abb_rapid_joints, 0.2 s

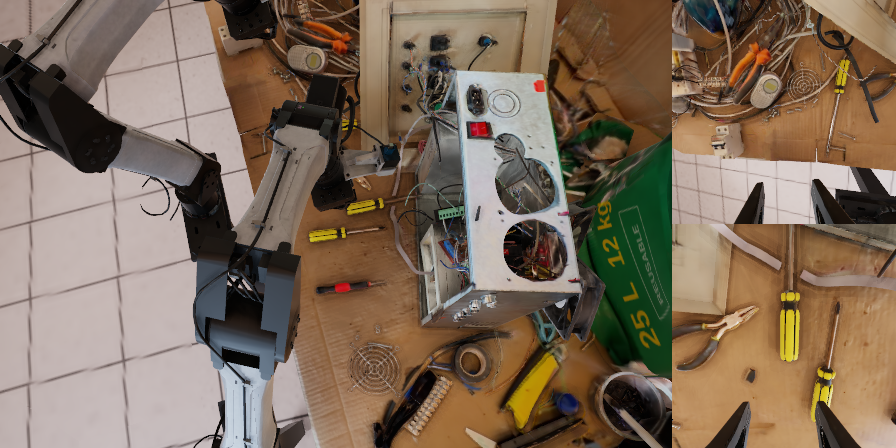R joints 61 125 106 -64 12 64, 246 149 86, 23 0 -97, -6 -100 -2, 47. L joints 40 68 77 -75 0 42, 195 392 250, 32 26 -91, 1 -96 -27, 35. Camera 146 -170 817, 10 34 -94, 96 -28 0
T_ROB_R: MoveAbsJ [61.4,125.0,105.9,-64.3,12.1,64.0], vmax, fine, tool0;
T_ROB_R: g_MoveTo 47.4;
T_ROB_L: MoveAbsJ [39.7,68.1,76.8,-74.7,0.1,41.9], vmax, fine, tool0;
T_ROB_L: g_MoveTo 34.9;

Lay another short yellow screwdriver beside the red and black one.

T_ROB_R: MoveAbsJ [61.4,127.0,103.8,-60.2,15.6,64.3], vmax, fine, tool0;
T_ROB_R: g_MoveTo 48.3;
T_ROB_L: g_MoveTo 34.7;
